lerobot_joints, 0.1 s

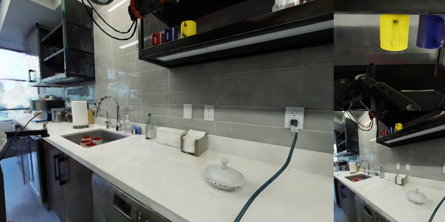R joints -20 -33 14 -114 74 162 -64, 562 -26 735, 99 16 -1, -16 99 1, 89. Camera 109 -429 359, 73 67 -9, 68 -74 0
{"j1.pos": -20.4, "j2.pos": -32.6, "j3.pos": 14.1, "j4.pos": -113.6, "j5.pos": 73.7, "j6.pos": 162.0, "j7.pos": -64.4, "grip.pos": 100}

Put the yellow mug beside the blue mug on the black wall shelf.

{"done": true}
